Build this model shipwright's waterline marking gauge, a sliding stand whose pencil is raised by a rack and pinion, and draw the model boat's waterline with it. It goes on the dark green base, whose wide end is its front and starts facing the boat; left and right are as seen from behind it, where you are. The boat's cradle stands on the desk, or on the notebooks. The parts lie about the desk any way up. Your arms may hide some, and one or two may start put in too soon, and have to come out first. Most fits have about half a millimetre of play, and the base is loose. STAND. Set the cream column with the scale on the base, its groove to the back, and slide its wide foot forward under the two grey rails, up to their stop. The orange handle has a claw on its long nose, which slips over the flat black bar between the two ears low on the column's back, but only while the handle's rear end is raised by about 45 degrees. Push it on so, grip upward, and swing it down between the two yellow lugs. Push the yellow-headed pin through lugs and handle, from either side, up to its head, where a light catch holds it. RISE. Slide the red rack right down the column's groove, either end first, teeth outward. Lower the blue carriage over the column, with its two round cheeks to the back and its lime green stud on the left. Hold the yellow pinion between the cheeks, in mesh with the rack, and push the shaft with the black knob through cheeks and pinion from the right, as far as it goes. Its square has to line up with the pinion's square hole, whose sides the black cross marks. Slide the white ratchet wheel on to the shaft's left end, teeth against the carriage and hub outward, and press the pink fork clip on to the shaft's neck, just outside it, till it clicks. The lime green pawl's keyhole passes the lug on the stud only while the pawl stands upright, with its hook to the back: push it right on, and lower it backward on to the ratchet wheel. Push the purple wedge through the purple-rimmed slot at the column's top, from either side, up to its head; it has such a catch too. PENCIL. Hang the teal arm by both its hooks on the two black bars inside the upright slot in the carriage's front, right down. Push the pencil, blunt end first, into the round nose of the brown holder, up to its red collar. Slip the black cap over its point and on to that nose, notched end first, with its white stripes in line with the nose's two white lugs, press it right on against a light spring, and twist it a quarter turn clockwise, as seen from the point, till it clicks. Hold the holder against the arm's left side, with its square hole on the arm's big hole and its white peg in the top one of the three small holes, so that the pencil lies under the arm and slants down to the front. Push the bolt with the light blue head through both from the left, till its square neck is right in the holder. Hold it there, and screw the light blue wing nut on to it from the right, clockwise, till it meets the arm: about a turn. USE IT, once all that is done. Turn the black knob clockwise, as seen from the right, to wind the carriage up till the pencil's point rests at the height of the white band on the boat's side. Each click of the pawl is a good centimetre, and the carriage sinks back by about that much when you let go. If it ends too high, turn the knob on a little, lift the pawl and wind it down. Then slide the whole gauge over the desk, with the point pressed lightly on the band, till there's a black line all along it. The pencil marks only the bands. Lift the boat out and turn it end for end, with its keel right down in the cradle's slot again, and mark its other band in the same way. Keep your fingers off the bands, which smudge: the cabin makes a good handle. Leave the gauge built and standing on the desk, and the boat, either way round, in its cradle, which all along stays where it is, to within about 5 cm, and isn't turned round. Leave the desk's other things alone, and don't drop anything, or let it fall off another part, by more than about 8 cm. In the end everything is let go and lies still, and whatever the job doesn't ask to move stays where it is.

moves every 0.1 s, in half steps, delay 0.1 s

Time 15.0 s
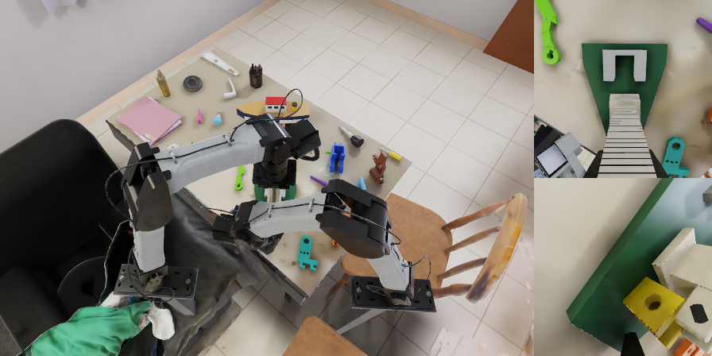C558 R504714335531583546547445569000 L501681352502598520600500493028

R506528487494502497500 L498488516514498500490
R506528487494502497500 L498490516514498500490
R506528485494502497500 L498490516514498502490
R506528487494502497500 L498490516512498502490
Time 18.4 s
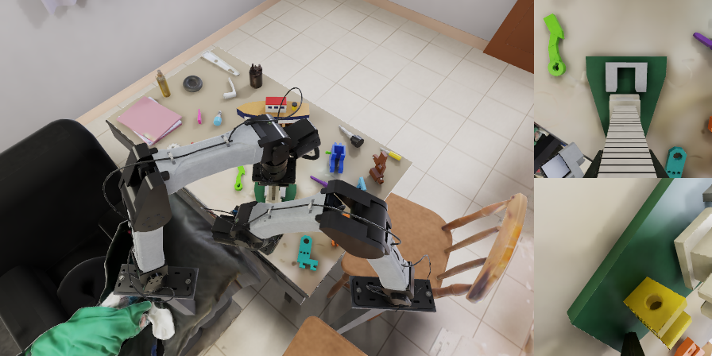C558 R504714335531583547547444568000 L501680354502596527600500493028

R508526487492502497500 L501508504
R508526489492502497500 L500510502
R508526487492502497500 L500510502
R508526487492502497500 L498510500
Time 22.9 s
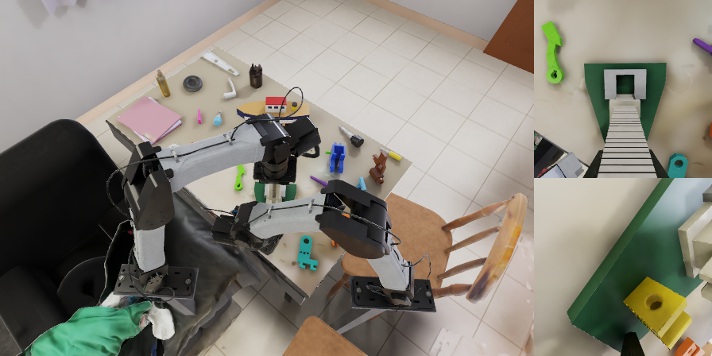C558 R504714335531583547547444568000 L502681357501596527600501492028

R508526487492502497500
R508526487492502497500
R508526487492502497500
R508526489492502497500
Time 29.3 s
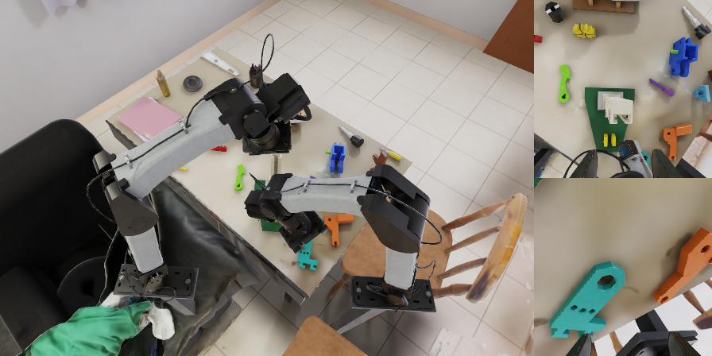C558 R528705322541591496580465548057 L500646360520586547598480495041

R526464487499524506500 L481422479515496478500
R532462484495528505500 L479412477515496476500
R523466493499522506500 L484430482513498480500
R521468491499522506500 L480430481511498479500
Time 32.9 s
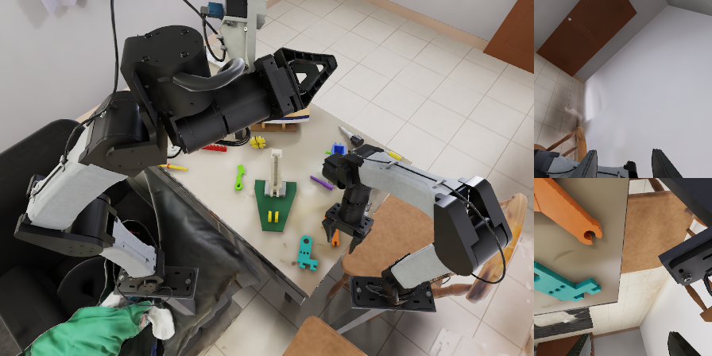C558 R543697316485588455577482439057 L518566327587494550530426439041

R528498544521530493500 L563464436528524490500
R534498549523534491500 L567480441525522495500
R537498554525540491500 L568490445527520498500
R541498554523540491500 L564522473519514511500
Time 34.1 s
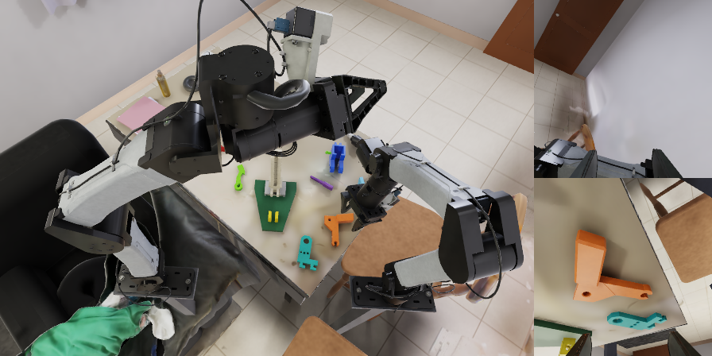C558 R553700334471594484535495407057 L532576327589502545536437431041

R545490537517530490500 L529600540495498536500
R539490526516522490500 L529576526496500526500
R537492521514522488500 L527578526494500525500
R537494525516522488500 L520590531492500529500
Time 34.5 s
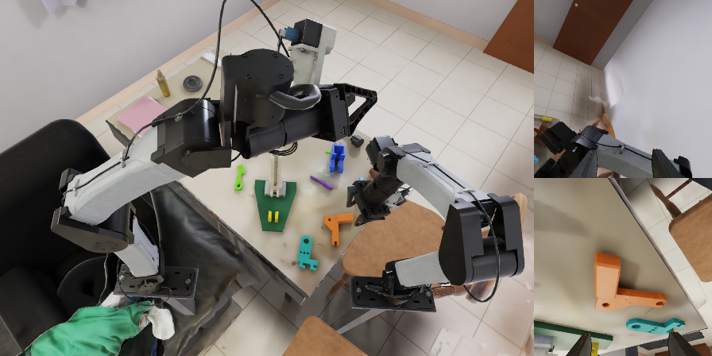C558 R556700339469595492523499403057 L533586333586514549547441434041

R543498528516526488500 L516604543489496533500
R536494519512520489500 L520582529490500525500
R527502512510514489500 L517582527489500525500
R518512513512510489500 L510588530486498528500
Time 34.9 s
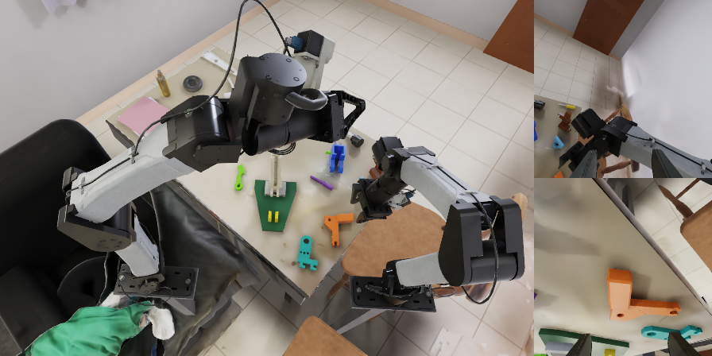C558 R558702342469595498514502401057 L531596339581527553558446439041

R517522510510510489500 L505598539485496532500
R518512504506506489500 L502602541483494532500
R518500502504504488500 L496602540484494530500
R518496504506504489500 L493600537484494530500
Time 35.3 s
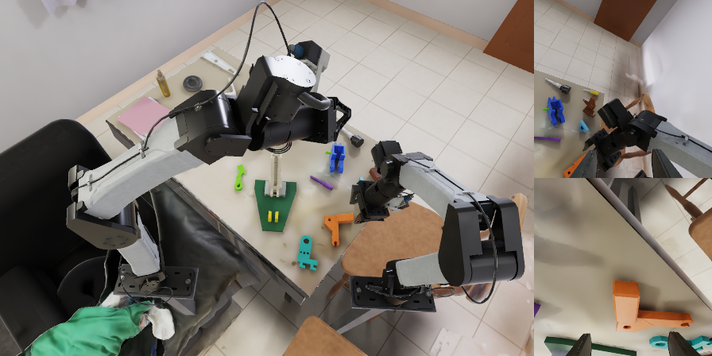C558 R558705343469595501510504401057 L528608346571543556570452447041

R518494504506502489500 L487600537482494530500
R518494504506502489500 L481600534479494531500
R518494504505502491500 L481598532480494530500
R516492504505502493500 L478598529478492529500
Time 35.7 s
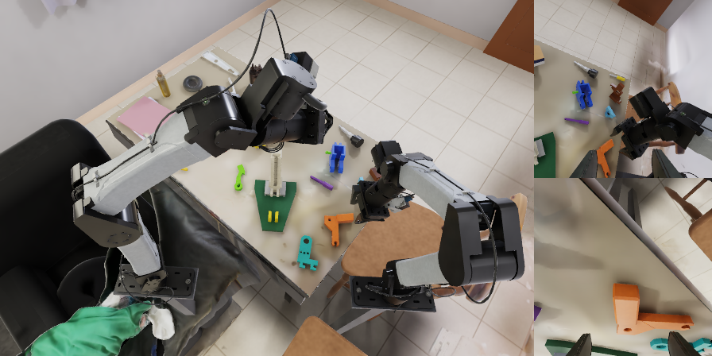C558 R559706343471596501510504401057 L522620352560557556580460455041

R510492503505500495500 L474598529478492529500
R506492503 L472592526478492529500
R504494503 L468592526478490529500
R501496504 L464592523476490529500
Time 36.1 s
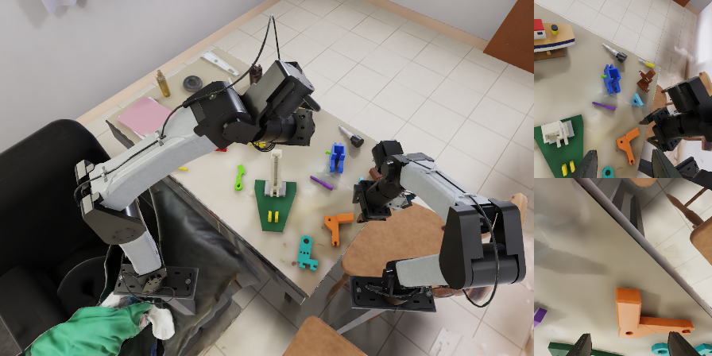C558 R561705343474597503510506401057 L514631356546570554588469465041

R500496502 L465586519476490525500
R498496502 L459586517474490527500
R497498504 L454586514474488529500
R497498504 L460580513474490525500
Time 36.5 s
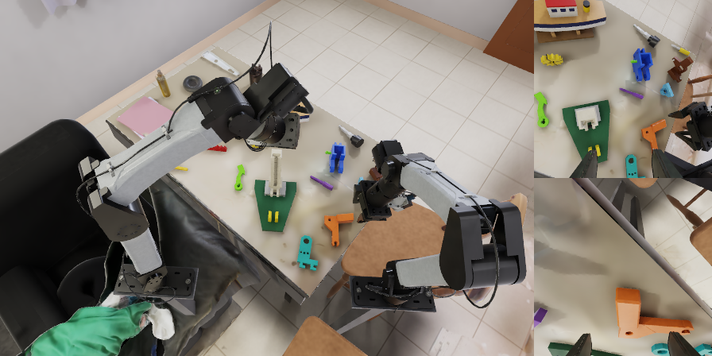C558 R561705343474597503510506401057 L505640359531581550594479475041

R497498504 L456578510474488525500
R499498504 L455574506474488525500
R499498504 L457570504475488523500
R498498502 L475556503480494515500
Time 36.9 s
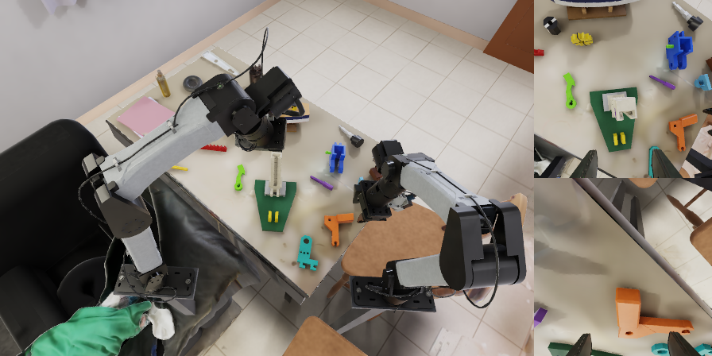C558 R561705343474597503510506401057 L496648361517588544598489484041

R497498504 L478550501480494513500
R497498504 L478546497480494513500
R500498502 L478546497482494514500
L482544498482496512500
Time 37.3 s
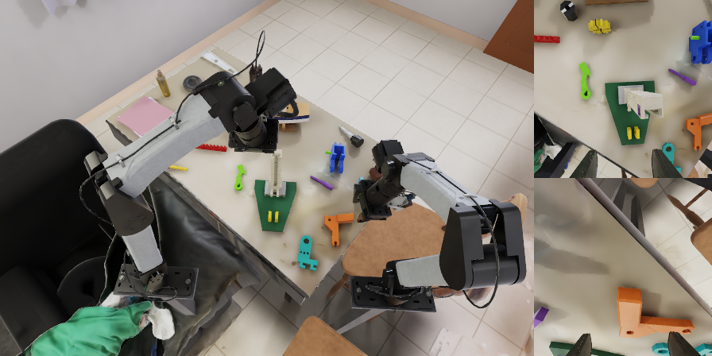C558 R561705343474597504510506401057 L491651361511591539599494488041

L484542496484496510500
L486540496484496510500
L488538496484496510500
L486536496484496510500
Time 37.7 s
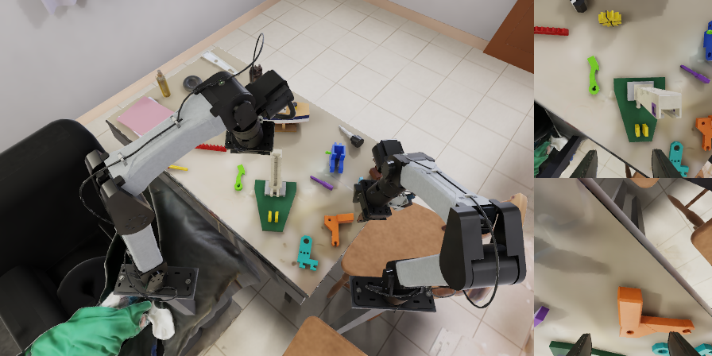C558 R561705343474597504510506401057 L488653361506593537600497491041

L488536498485496508500
L494532497487498506500
L499532496487498506500
L501530494489500505500
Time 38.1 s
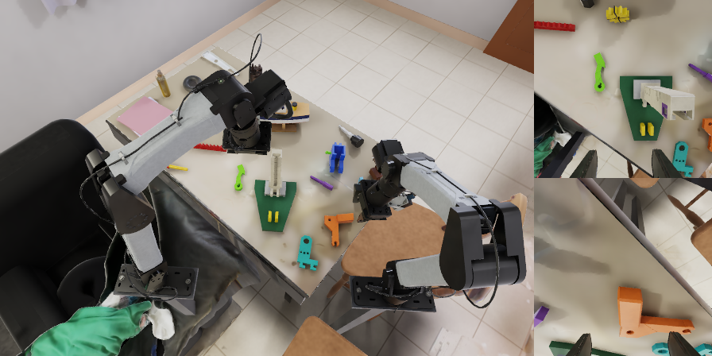C558 R561705343474597504510506401057 L487654361504594535600499492041

L503530496489500505500
L503528496489500505500
L505524497490500503500
L502522498492500503500
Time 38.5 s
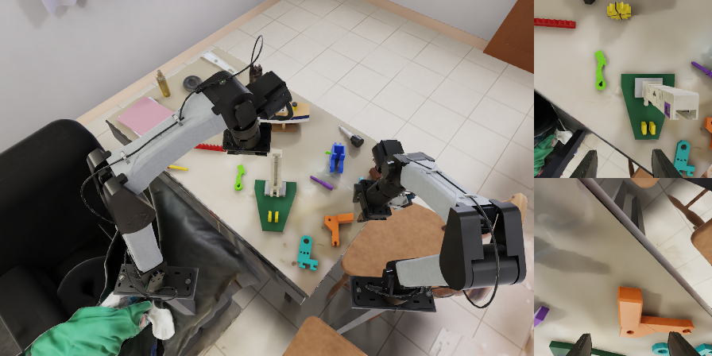C558 R561705343474597504510506401057 L487656361503594533600499493041

L500516498494500503500
L500506498
hold
hold
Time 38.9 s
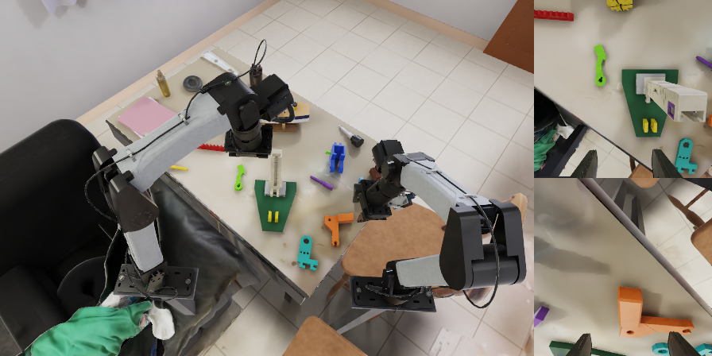C558 R561705343474597504510506401057 L487658361502595530600501493041

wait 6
L502496502
L502496502
R494516499 L500496502
R490530501 L500496502
R493534495 L500496502
R493542481490500501500 L500496502
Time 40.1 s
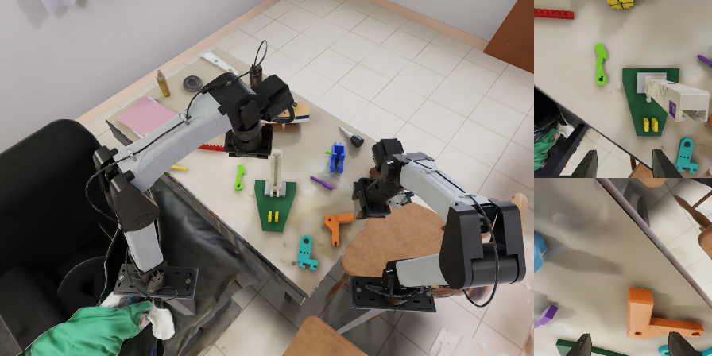C558 R560706346474596507510510401057 L487658361501595530600501493041

R491542477490500501500
R489542478492500499500
R491534477492500499500
R493532477490502499500
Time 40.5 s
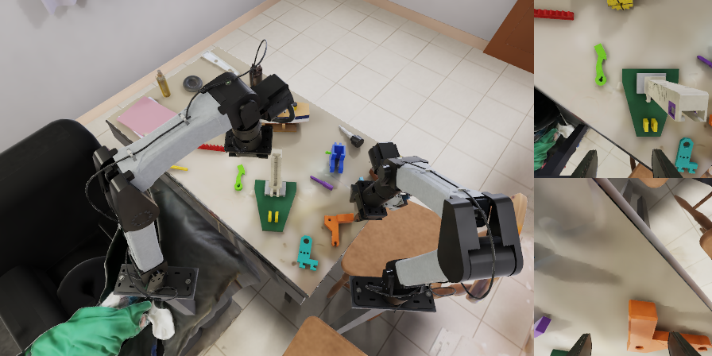C558 R559710346474596506511509401057 L487658361501595530600501493041

R495532479492502499500
R493534479492502499500
R493534477492500499500
R493530477490500499500
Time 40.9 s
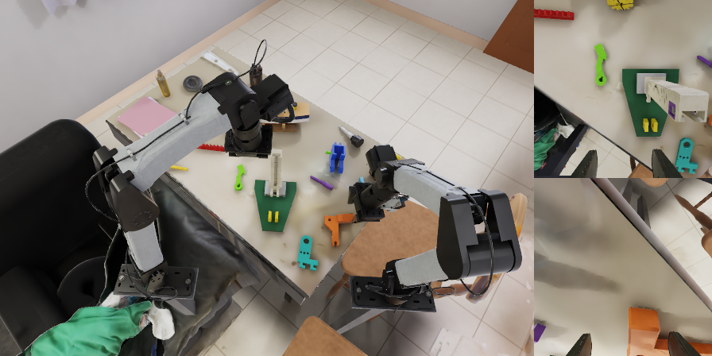C558 R559712346473596506510509401057 L487658361501595530600501493041

R495526477490500499500
R497520479492502499500
R497518479494502499500
R497518479494500499500
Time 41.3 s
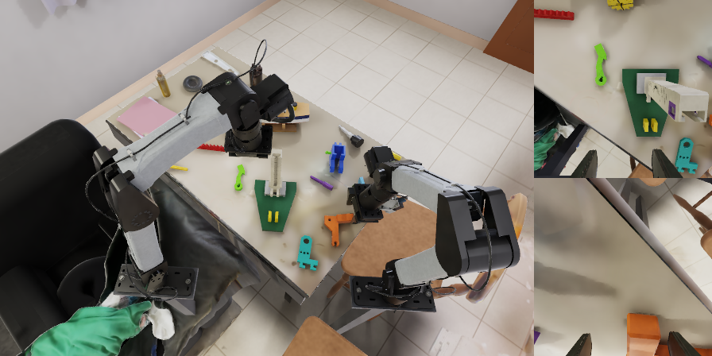C558 R558713346474596505510508401057 L487658361501595530600501493041

R497516479494500499500
R498512486
R499508492
R501504496
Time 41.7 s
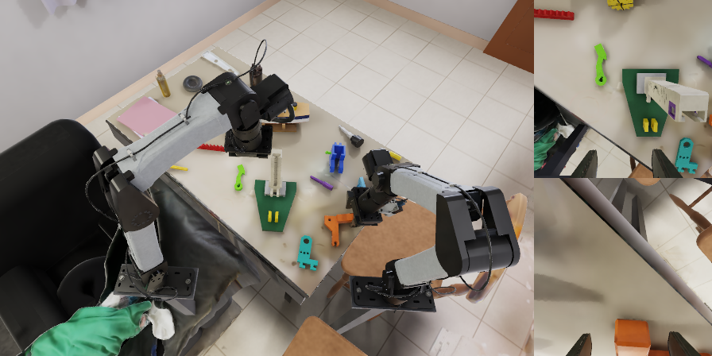C558 R558715344474596503510506401057 L487658361501595530600501493041

hold
hold
R500502498498500500460
R500500500500500500460
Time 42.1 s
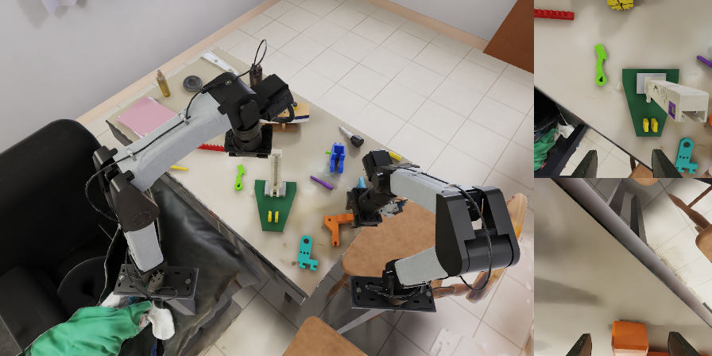C558 R558715343474596503510506401036 L487658361501595530600501493041

R500500500500500500464
R500500500500500500477
R500500500500500500477
R500500500500500500477
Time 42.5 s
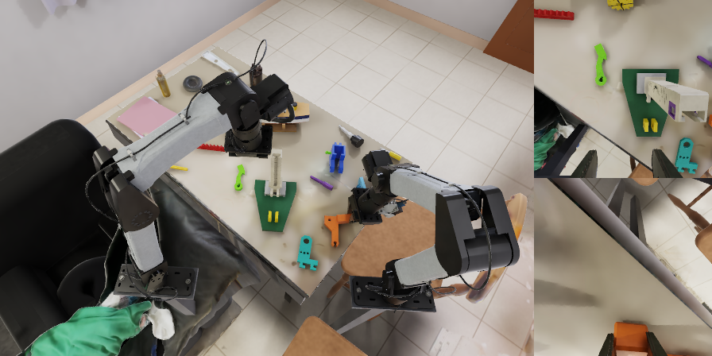C558 R558716343474596503510506401023 L487658361501595530600501493041

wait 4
R498472502 L505508519497510490460
R496444501502498502490 L511518538495522479460
R483428520513490506490 L504526541492532473484
R469420548529484512490 L502536529487542474500
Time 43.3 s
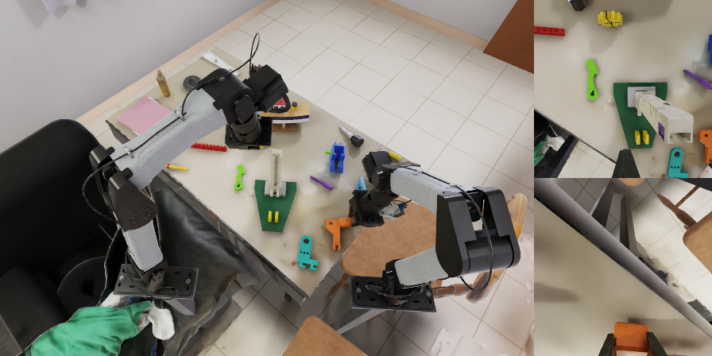C558 R558712341474597499511502401023 L488658370513593533599490489000

R456430554536476515490 L503532521491548475500
R447440549538470519490 L507528519496550473500
R441440546539466522490 L506526517500550474500
R439436548541464524490 L504524515504552472500
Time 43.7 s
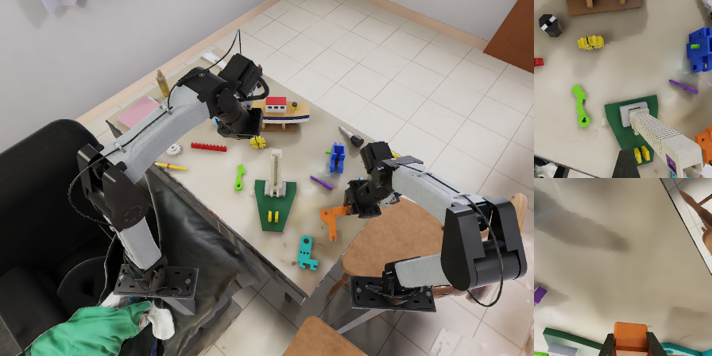C558 R552705347468594510522518404023 L487661379532589533593476472000

R435430544541462524490 L510538503503554476500
R434428541543460524490 L515554494503556478500
R435426535543462522490 L525576477500558484500
R437424532541462522490 L527590467496556485500
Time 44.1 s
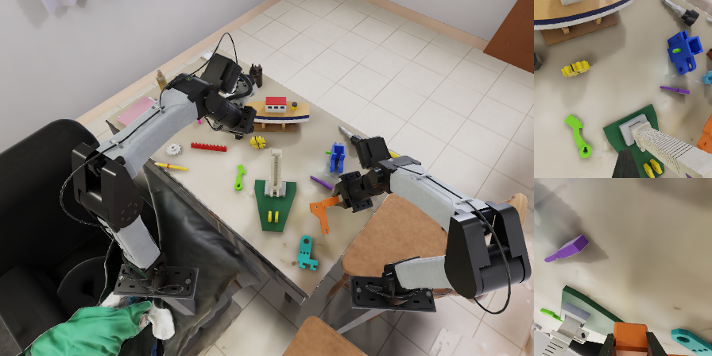C558 R543700352456588520535537414023 L487667385549582530581470451000

R452432524534470517490 L525576465493546489500
R452430524534470517490 L522580461494544487500
R449426521536470519490 L522594461496546487500
R455430522534474517490 L516594458491540491500
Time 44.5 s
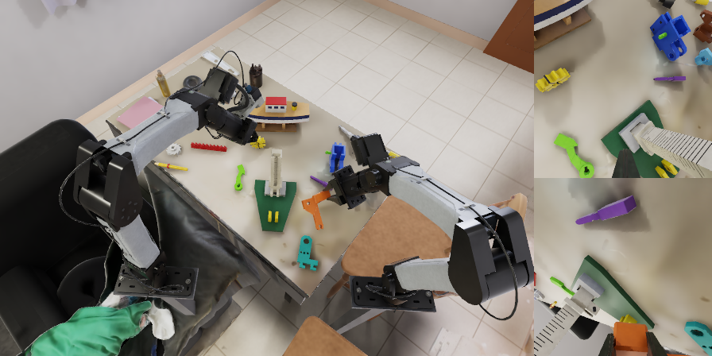C558 R536695354448582524544550425023 L489676383559578523568468434000

R453424518536472517490 L515596454491542489500
R449420515538470519490 L513600449494544485500
R454424514534472517490 L509590449492538487500
R454420510536470517490 L507592438492540487500
